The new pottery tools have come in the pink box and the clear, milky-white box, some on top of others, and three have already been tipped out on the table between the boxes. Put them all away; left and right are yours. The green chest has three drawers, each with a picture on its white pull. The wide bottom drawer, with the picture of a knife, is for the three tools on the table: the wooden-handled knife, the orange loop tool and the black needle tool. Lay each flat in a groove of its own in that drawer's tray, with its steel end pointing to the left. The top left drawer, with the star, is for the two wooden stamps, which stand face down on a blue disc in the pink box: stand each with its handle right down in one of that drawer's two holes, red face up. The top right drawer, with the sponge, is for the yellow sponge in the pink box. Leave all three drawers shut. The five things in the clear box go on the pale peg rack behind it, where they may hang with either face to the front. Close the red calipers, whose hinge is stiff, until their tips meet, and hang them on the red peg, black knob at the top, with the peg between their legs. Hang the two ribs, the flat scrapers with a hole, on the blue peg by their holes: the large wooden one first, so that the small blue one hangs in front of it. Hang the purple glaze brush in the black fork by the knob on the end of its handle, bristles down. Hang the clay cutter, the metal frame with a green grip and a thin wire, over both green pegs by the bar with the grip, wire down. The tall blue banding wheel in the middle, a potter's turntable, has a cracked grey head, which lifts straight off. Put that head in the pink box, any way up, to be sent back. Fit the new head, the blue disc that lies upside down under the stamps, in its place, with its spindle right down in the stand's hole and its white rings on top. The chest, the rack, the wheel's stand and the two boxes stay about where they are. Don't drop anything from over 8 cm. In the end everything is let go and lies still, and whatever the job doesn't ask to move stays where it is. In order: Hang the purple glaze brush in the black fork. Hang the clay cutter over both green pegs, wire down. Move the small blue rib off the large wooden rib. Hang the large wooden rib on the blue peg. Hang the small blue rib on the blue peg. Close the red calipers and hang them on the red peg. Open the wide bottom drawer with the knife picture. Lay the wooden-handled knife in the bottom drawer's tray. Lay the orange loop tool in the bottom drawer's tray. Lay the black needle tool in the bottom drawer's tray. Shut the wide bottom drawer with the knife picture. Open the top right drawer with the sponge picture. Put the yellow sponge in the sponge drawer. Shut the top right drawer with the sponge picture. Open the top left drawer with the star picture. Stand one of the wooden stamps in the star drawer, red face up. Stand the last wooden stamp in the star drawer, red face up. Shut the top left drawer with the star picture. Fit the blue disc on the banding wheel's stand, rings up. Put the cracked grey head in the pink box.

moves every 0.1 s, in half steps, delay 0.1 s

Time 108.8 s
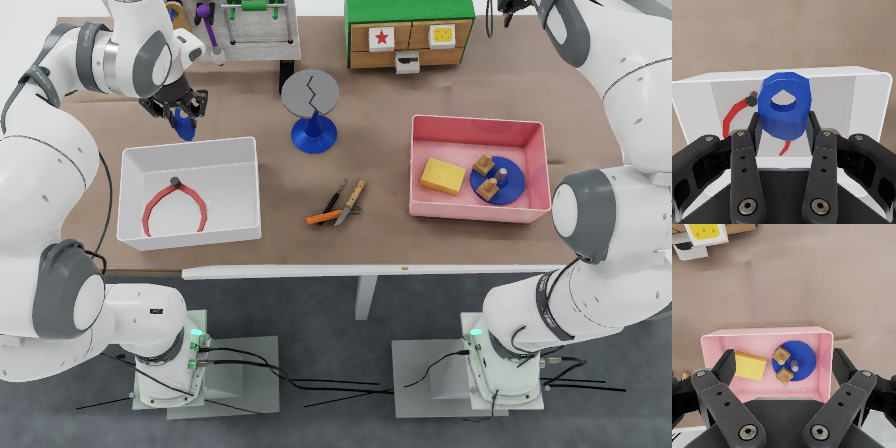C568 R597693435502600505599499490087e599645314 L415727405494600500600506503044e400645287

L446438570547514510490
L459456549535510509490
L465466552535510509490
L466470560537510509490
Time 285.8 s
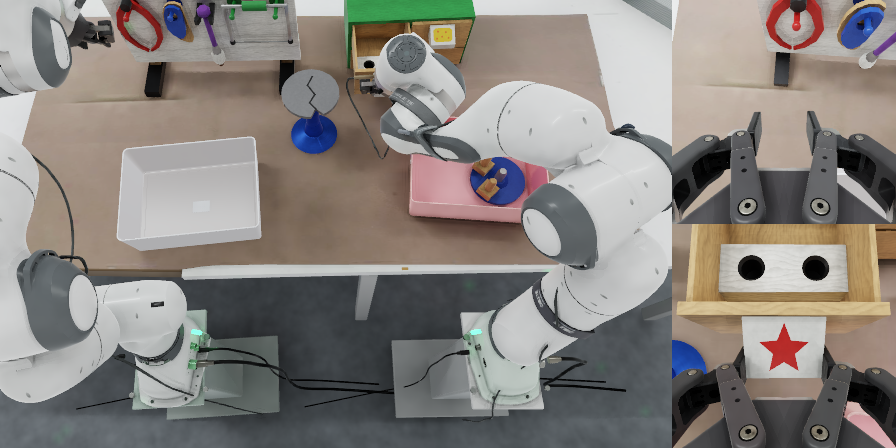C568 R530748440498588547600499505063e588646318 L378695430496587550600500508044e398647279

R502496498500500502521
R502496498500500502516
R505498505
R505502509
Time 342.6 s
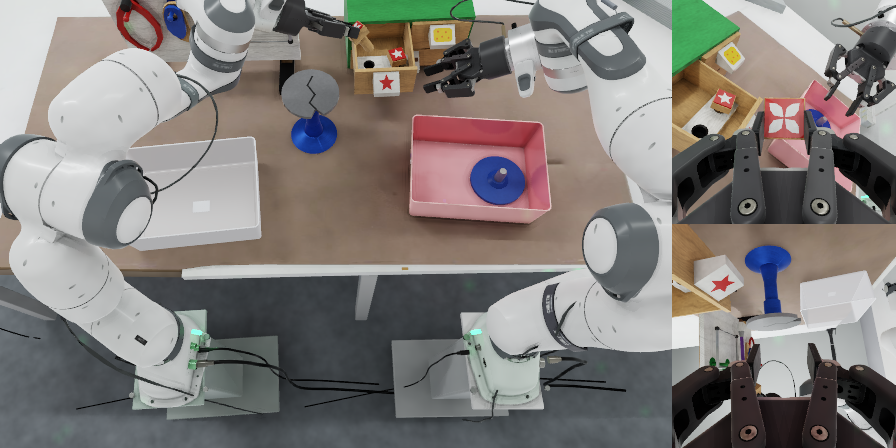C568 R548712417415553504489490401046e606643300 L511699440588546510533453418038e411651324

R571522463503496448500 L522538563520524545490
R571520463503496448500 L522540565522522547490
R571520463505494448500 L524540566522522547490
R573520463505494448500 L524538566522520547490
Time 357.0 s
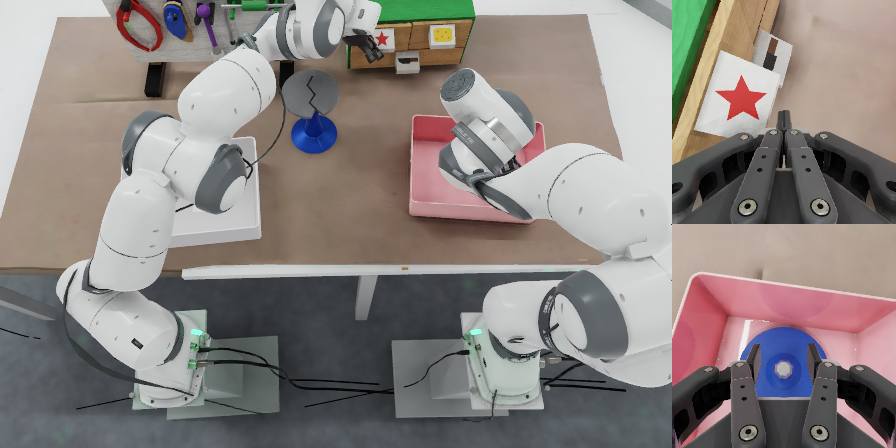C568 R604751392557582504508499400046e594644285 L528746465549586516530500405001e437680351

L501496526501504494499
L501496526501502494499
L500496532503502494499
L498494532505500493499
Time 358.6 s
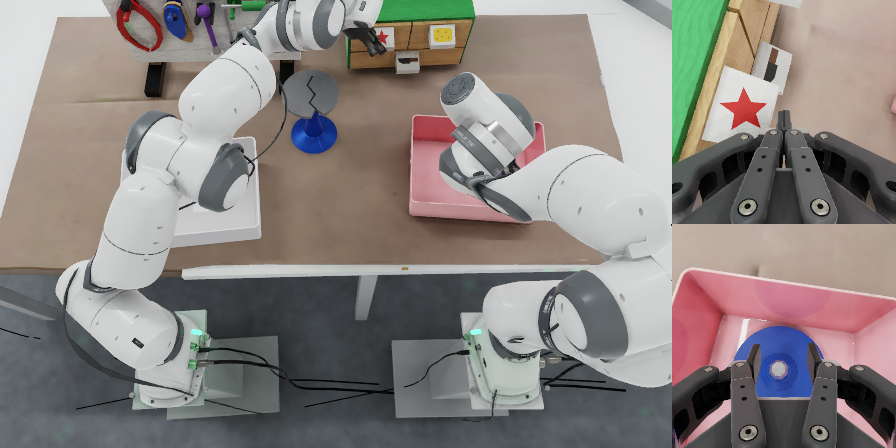C568 R604753391557582503508498400046e594644285 L530741466551585514528499404001e437682353

R498552516 L485420446489498489499
R498552518 L481428433484498486499
R497556520 L476424422477498479499
R497556520 L471422415469498472499
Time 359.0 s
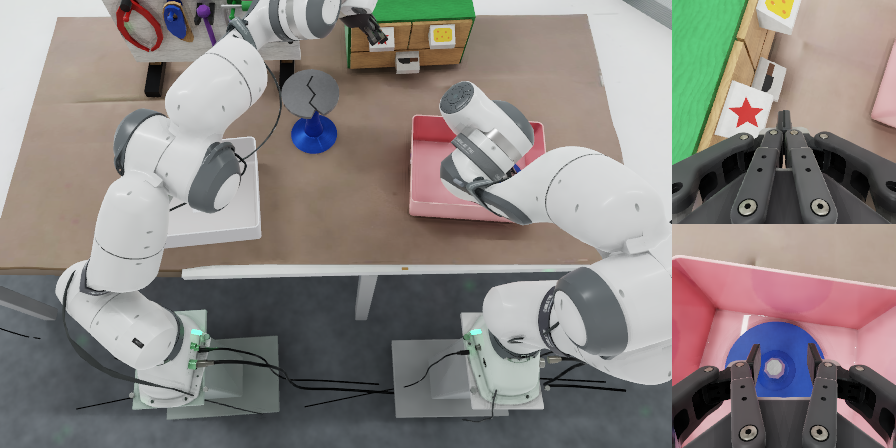C568 R604758390557582504509499400046e594644286 L529730463553583514530497405001e434677350

R499550520 L470430419467498471499
R499548520 L471428417466498469499
R499546520 L473426414466498467499
R499544520 L478432418470498468499
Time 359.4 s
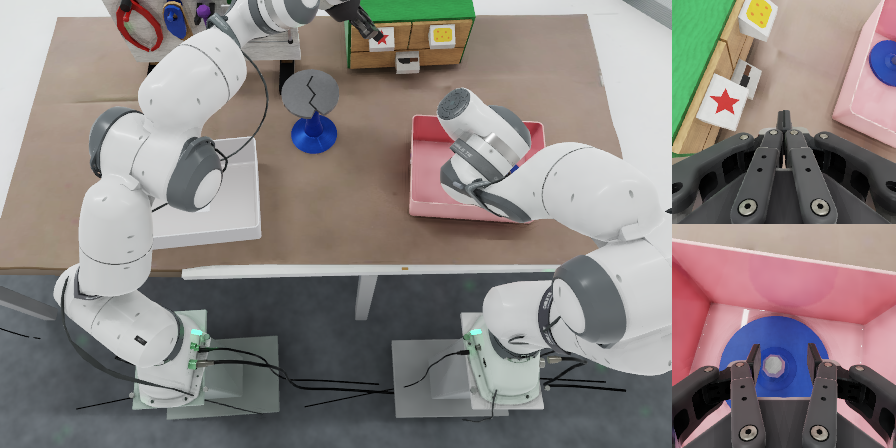C568 R604763390557582504509498400046e594644290 L526720455562578504530481407001e428670347

R501540520 L479430415468498466499
R502538518 L478426410466498465499
R502534518 L479432417470498468499
R500532518 L473428418466496465499
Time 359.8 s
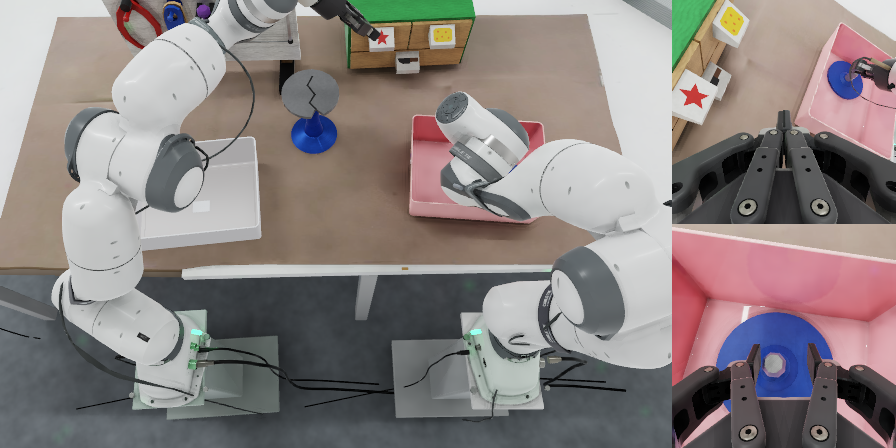C568 R604766390557582504509498400046e594643292 L523710447572569494528463411001e422664343

R500530518 L469426417463494461499
R500528518 L464428419459494458499
R500526518 L458434422457494456499
R500524518 L455440428457494456514
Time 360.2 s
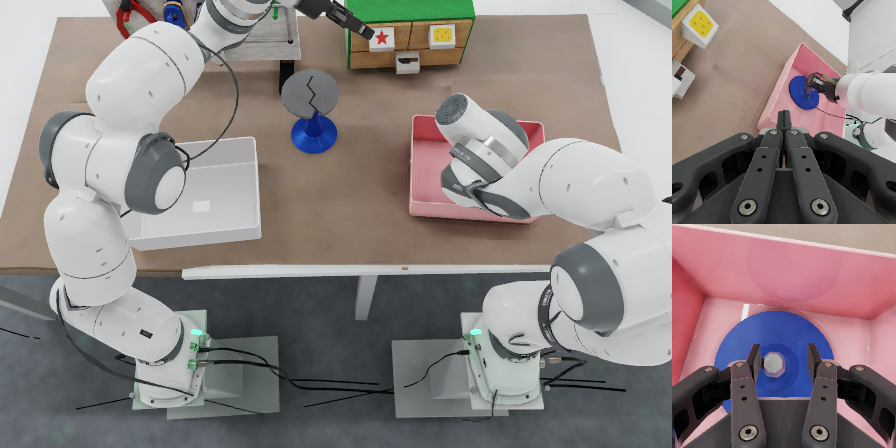C568 R604767390557582503509498400046e594643293 L519701439582555484522444421001e416659339

R500522518 L455446431457492456509
R500522518504502499460 L456450438457492456515
R500520516502502500460 L457452440457492456500
R498516512500502500460 L455456444457492456512
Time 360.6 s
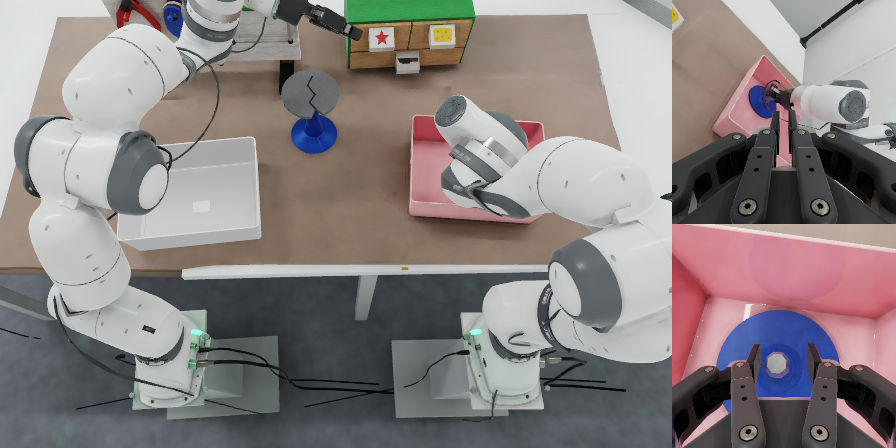C568 R604768391557582505508500400038e594643295 L512694433591534477511424436014e411656336

R499506508500502500470 L454458450457490456506
R499502506500502500477 L454460454457488456512
R499502504500500500477 L451462457457488456507
R499502504500500500477 L451464457457488456513
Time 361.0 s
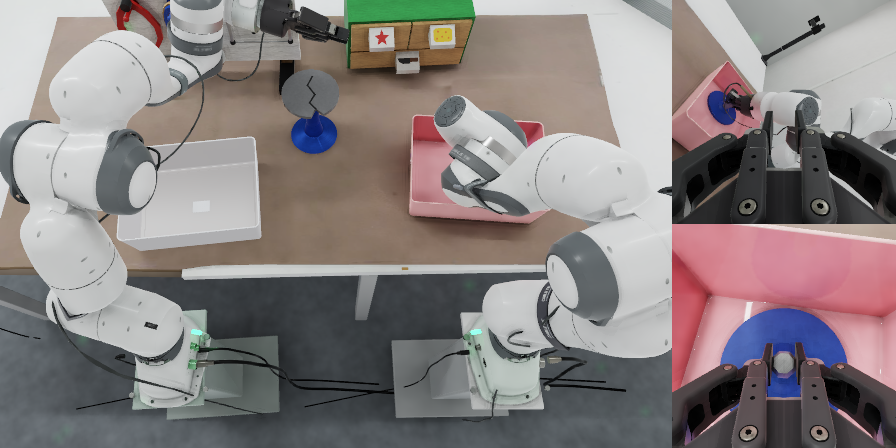C568 R604769392557582505508500400023e594643297 L505690428596508474495410456029e407654334

R499502504 L449464459457488456507
R499502504 L448464463457486456512
R499502504 L448464465457486456506
R499502504 L461470471470488468506
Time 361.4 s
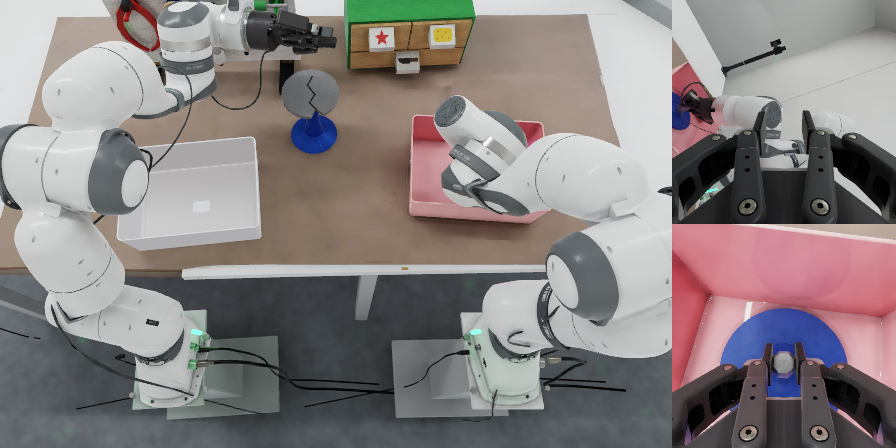C568 R604769392557582505508500400023e594643297 L499687425596486476480406474038e405654333

R499502504 L463472471472488470507
R499502504 L465470473473488472507
R499502504 L465468475473486472506
R499502504 L473476478481488479500
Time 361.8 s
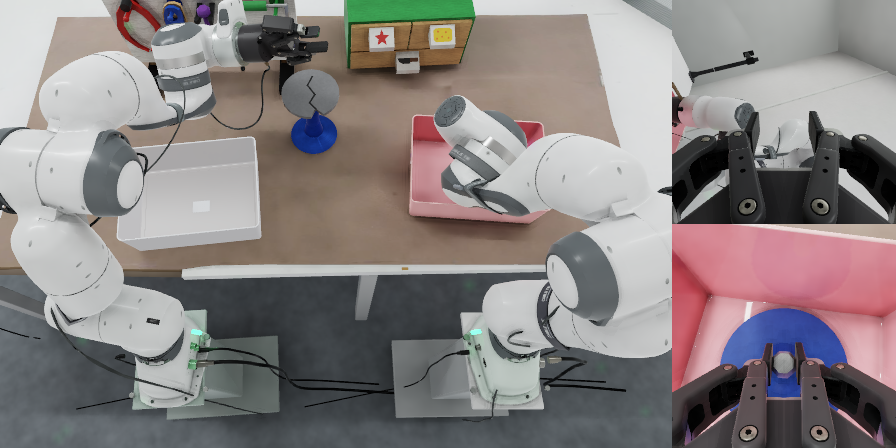C568 R604769392557582505508500400023e594643297 L494685422594471481469406487048e404653332

R499502504 L474478480482488482506
R499502504 L476476483482488482506
R499502504 L474476482483488480506
R499502504 L474478482483488480500
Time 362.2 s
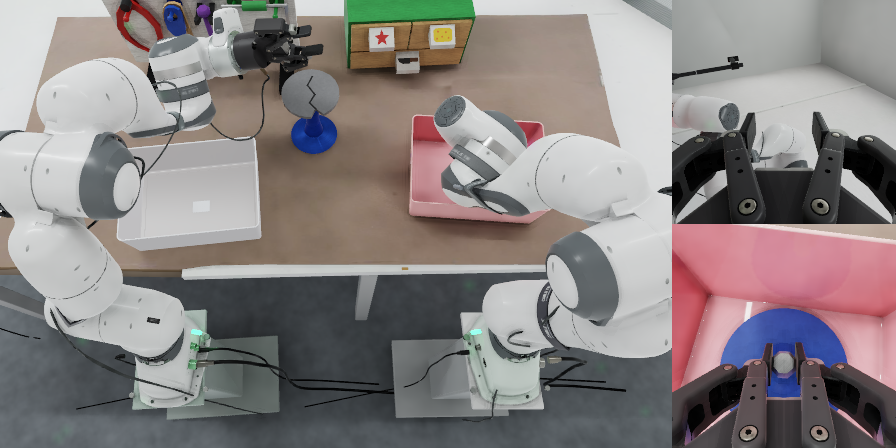C568 R604769392557582505508500400023e594643297 L491684421592463485462408496054e403652330

R499502504 L472478482483488480500
R499502504 L476480485484488482500
R499502504 L481482487490488487500
R499502504 L485484488493488491500
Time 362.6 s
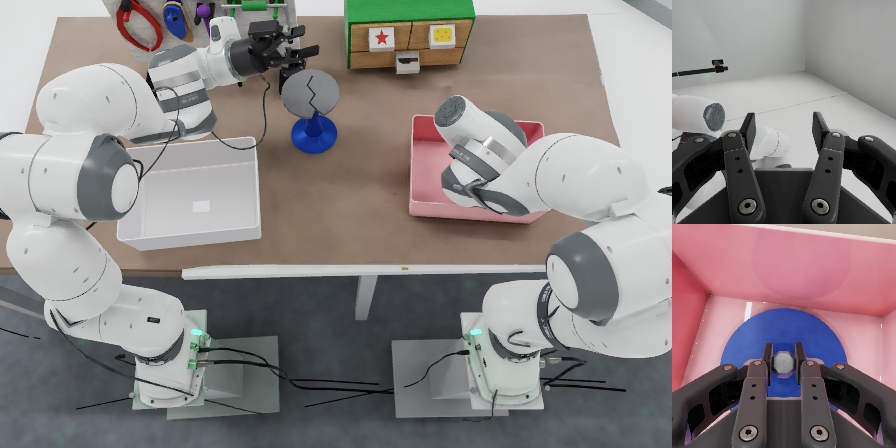C568 R604769392557582505508500400023e594643297 L489683420589457488456410501054e402651329

R499502504 L489482490495490493500
R499502504 L489482490497490494500
R499502504 L489484492497490494500
R499502504 L491490491497490496500
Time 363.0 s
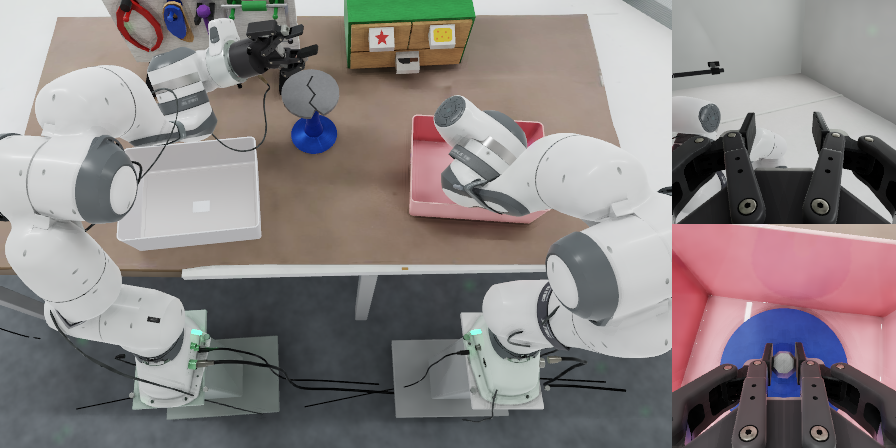C568 R604769392557582505508500400023e594643297 L489682420589455490455411501054e402651328

R499502504 L493498491496492497500
R499502504 L499504496
R497502504 L502506500
R497502504 L503506504
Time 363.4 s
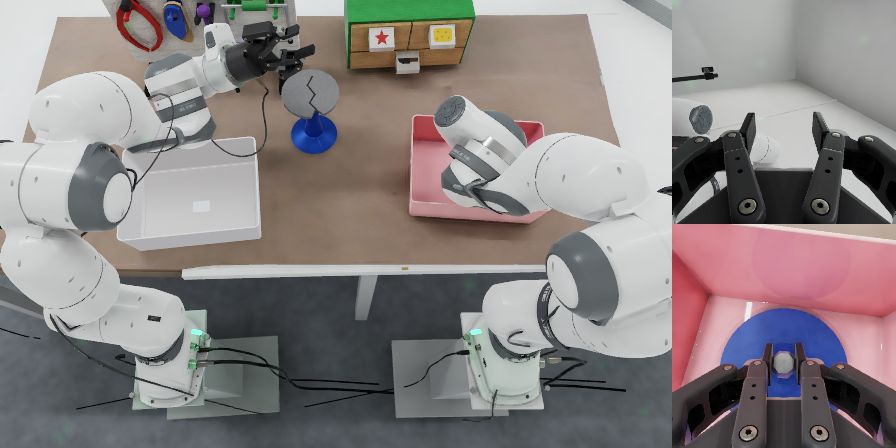C568 R604769392557582505508500400023e594643297 L487681418588453494453412502054e402650325

R498502502 L503504506
L503502506
L503502506
L503502504
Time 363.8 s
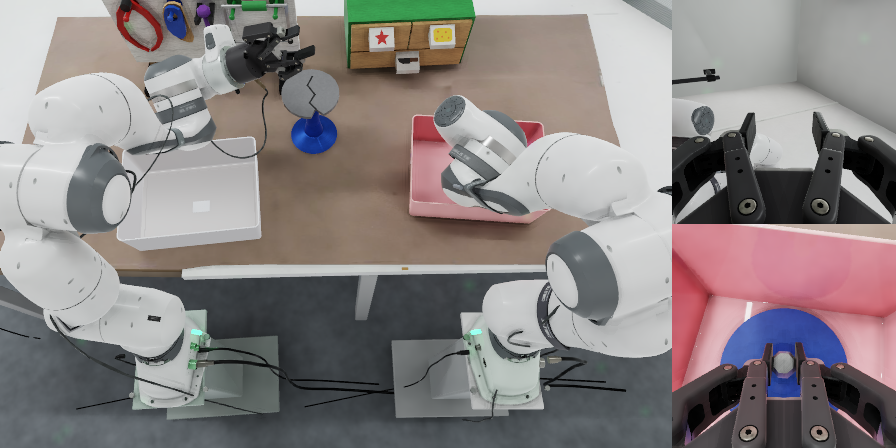C568 R604769392557582505508500400023e594643297 L487681418588453495453412502054e401649324

L503500504
L503500504
L503500504
L503500504
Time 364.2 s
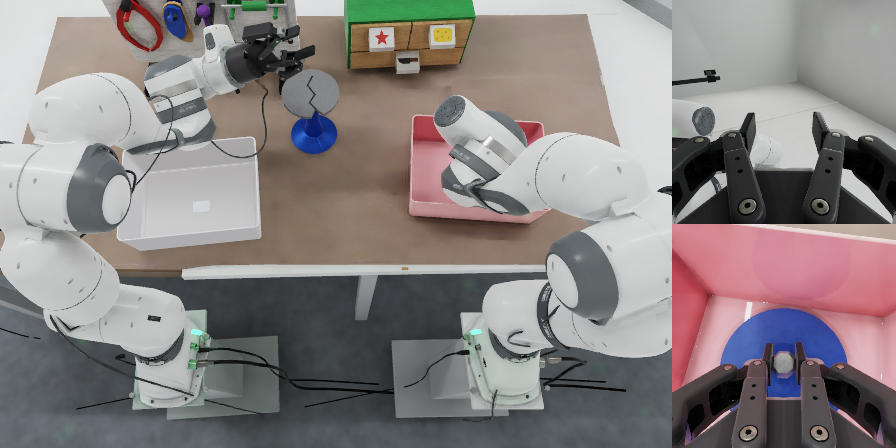C568 R604769392557582505508500400023e594643297 L487681418588453495453412501054e401649324

L503500504
L503502504
L501502504
L501504504
L502504502
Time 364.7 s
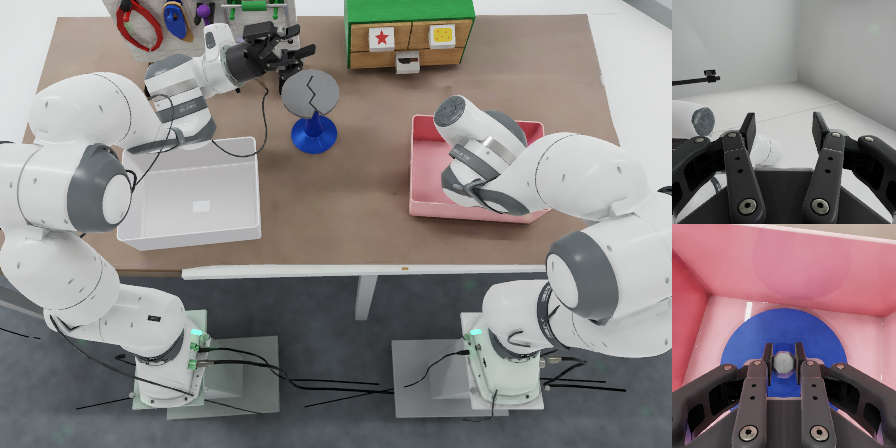C568 R604769392557582505508500400023e594643297 L488681419588453495453412501054e402649324

hold
hold
hold
hold
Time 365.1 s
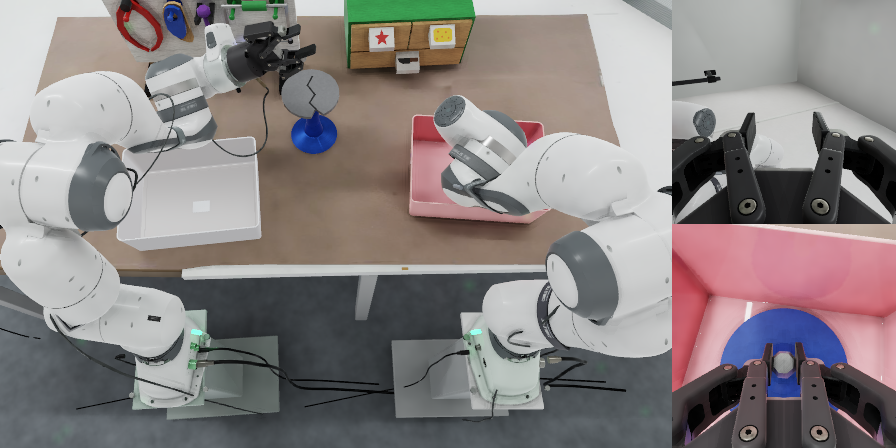C568 R604769392557582505508500400023e593643297 L488681419588453495453412501054e402650325

hold
R494474501
R490444501
R484414500
R485410494
R482394485
R479382477
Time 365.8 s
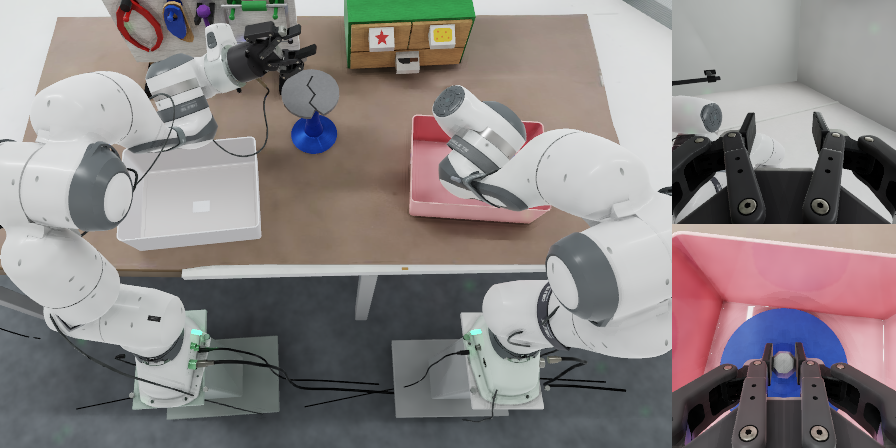C568 R603764395558582505507501400023e593643296 L488681419588453494453412501054e402650325

R477370473
R478388471
R472390470496496512490
R463394471495498520490
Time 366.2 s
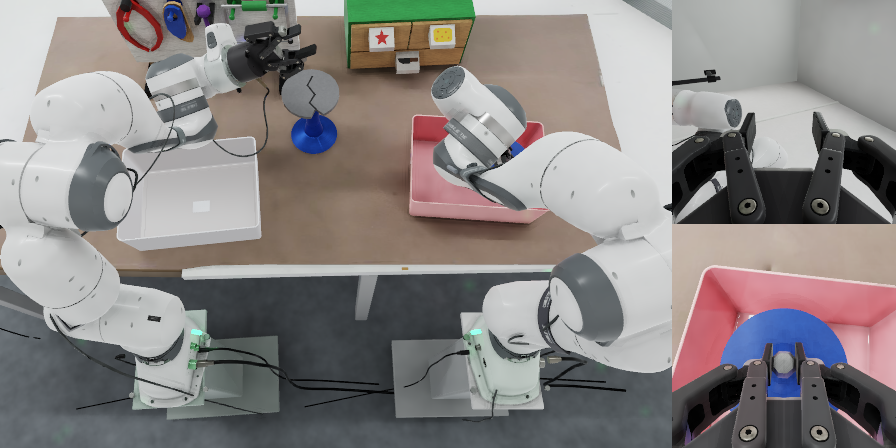C568 R601751396558581505506501400023e594644290 L488681419588453494453412501054e402650325

R467408471495498520490
R459408476494496527490
R451412477493496537490
R440414480492496547490
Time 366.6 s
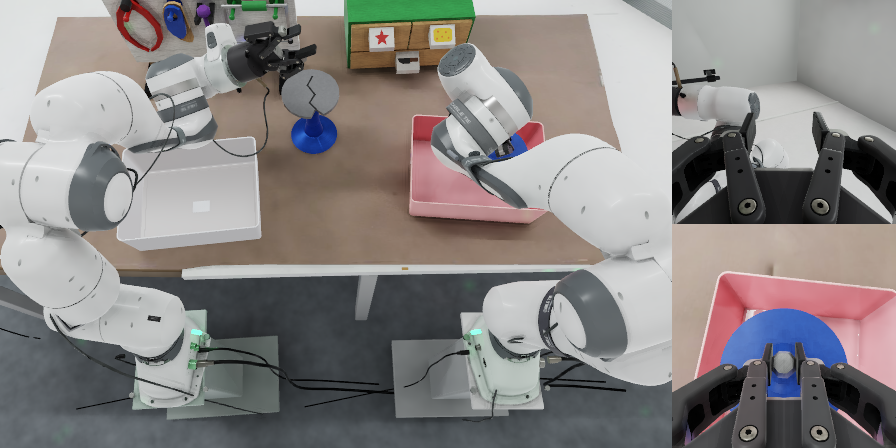C568 R597741397551586504505501400023e594644285 L488681419588453494453412501054e402650325

R434414483491496553490
R429418485490494557490
R423424484492494559490
R421426486492494561490
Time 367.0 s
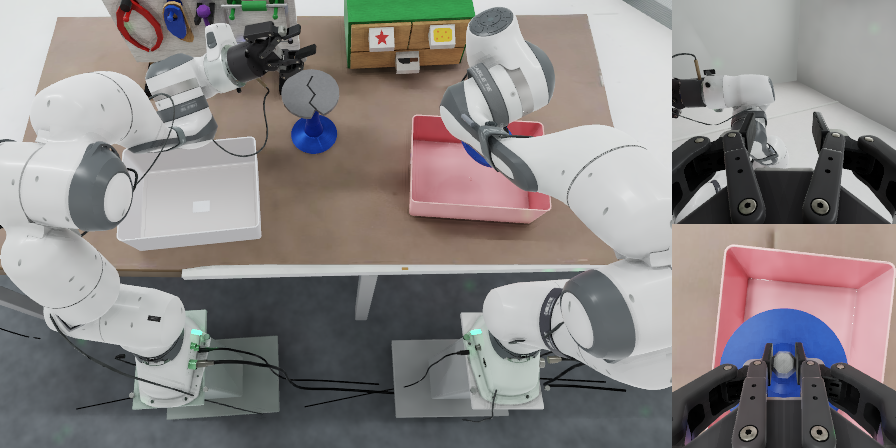C568 R590733399530595500503499400023e597644284 L488681419588453494453412501054e402650325

R417428485492492563490
R417428487492492563490
R415428489491490565490
R412428490493490566490
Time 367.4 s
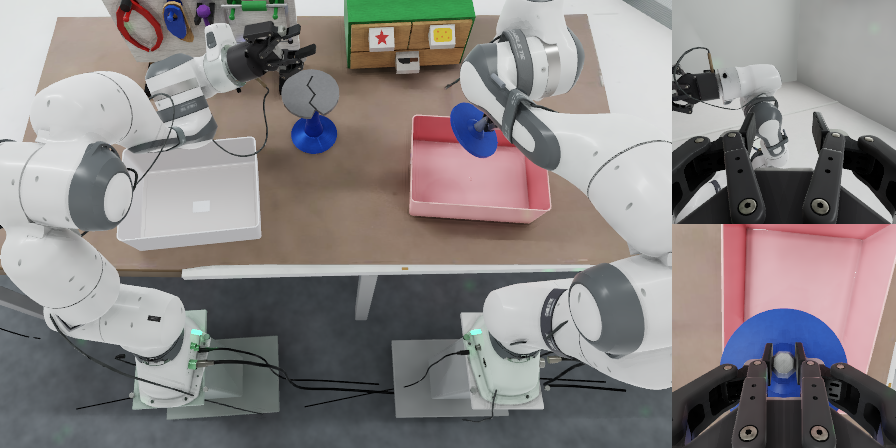C568 R581726401503600498501497400023e600644285 L488681419588453494453412501054e402650325

R410428494493490566490
R409428498493490566490
R409428500493490566490
R409426502493488566490
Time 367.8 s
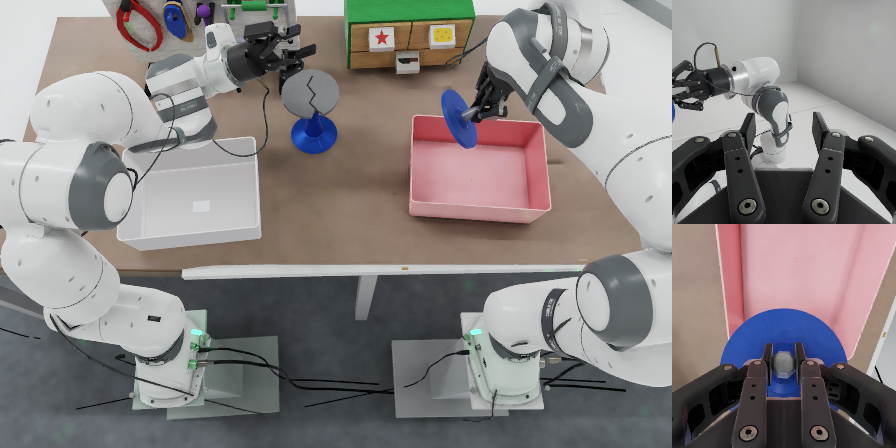C568 R572720402474597495501495400023e602644286 L488681419588453494453412501054e402650325

R409424502495488566490
R407422502495488568490
R407418502497488568490
R409416502499488568490
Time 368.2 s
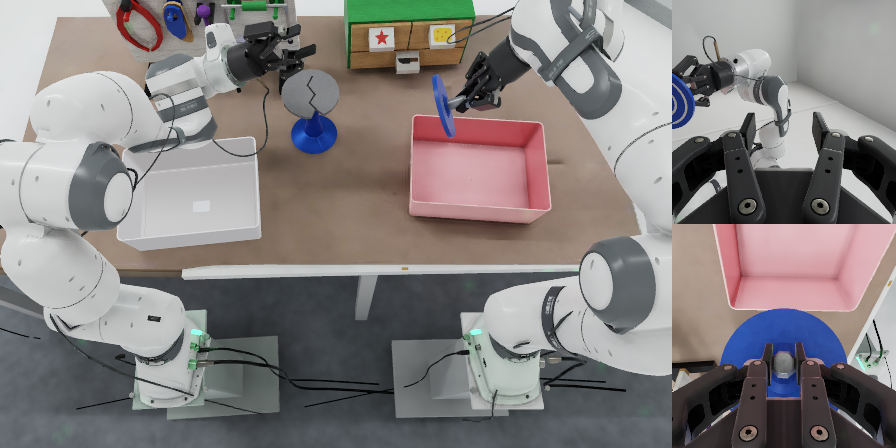C568 R563714405448585492501492400023e603643291 L488681419588453494453412501054e402650325

R411412502499490568490
R411410500501490569490
R413408501501490569490
R413406501503490569490
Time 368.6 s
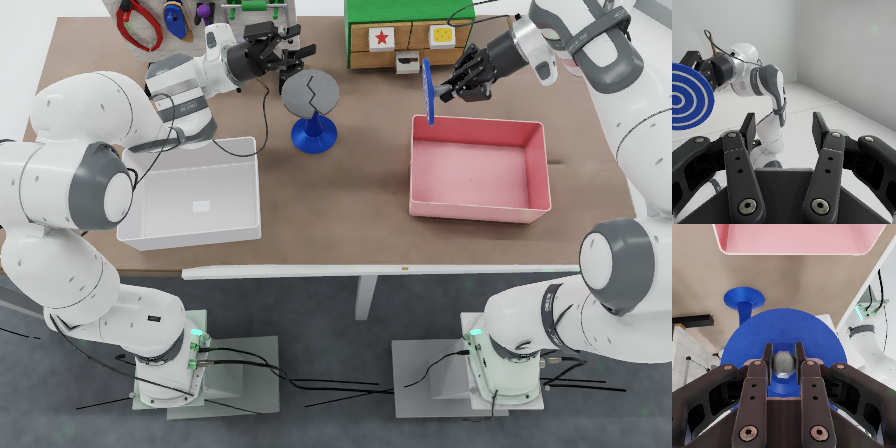C568 R553708408426567490502488401023e604643296 L488681419588453494453412501054e402650325

R415404503505490571490
R417404503505492571490
R419404503505494571490
R421404502505494571490
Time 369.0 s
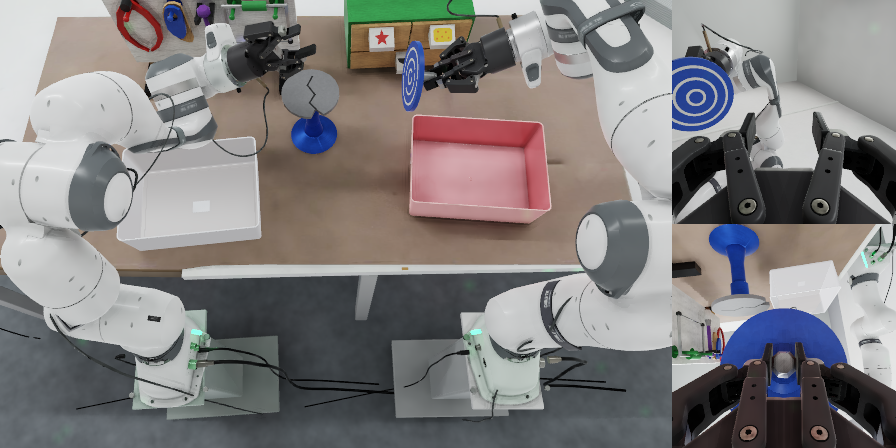C568 R543701411410543489505486401023e604643302 L488681419588453494453412501054e402650325

R422402498507494571490
R424402498507496571490
R428400499507498571490
R432398499507498571490
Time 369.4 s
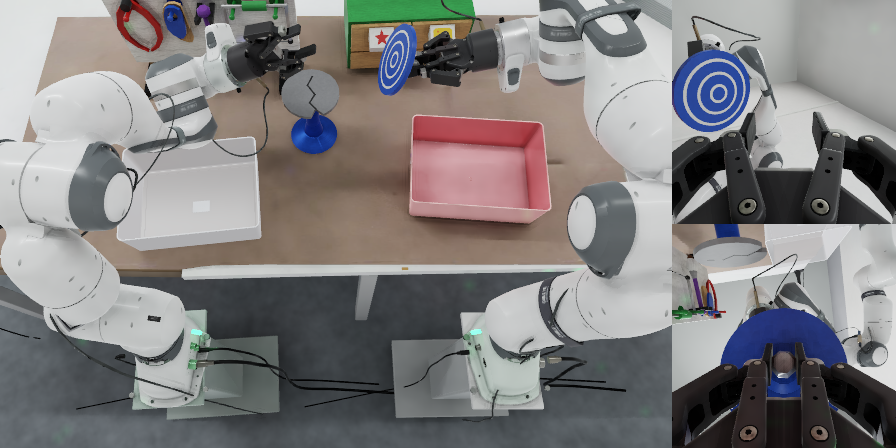C568 R533695414402516489508484402023e602644309 L488681419588453494453412501054e402650325

R434398497509500572490
R437398500509502572490
R439398500509502572490
R439398500509504572490
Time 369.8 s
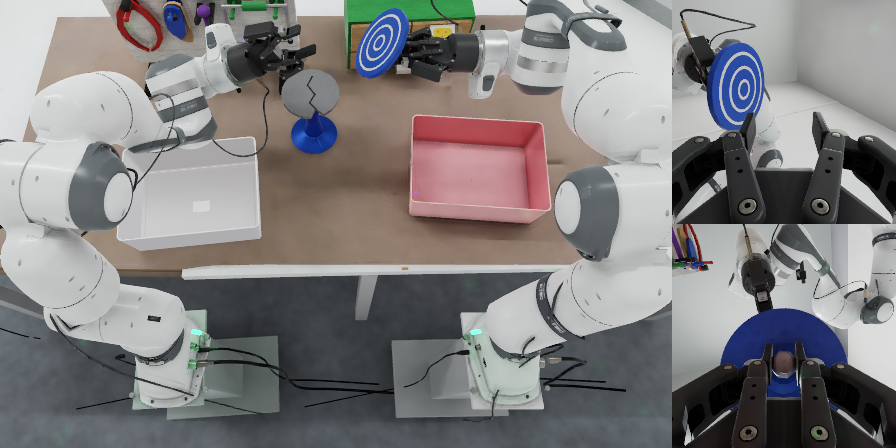C568 R522686416402483491512484402023e599645317 L488681419588453494453412501054e402650325

R441398500509504570490
R458414495511504554490 L516492498
R479428489513504536490 L535482497
R496434487515504524490 L551474497
